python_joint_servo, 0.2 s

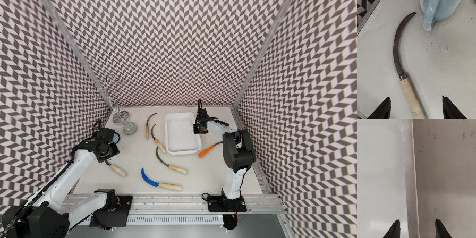R joints 13 112 78 -32 -3 10, 442 -191 59, 37 15 -92, 9 -99 -12, 37. L joints -2 66 49 -57 -21 -35, 232 360 134, 27 35 -90, 61 -78 -12, 58. Camera -42 -58 798, 63 1 -78, 0 -100 -1
right.servo_j([0.231, 1.956, 1.367, -0.554, -0.057, 0.182])
right.gripper.move(0.037)
left.servo_j([-0.027, 1.144, 0.860, -0.994, -0.363, -0.619])
left.gripper.move(0.058)

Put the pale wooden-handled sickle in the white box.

right.servo_j([0.240, 1.905, 1.406, -0.640, -0.073, 0.169])
right.gripper.move(0.038)
left.servo_j([0.062, 1.040, 0.825, -1.025, -0.294, -0.718])
left.gripper.move(0.052)
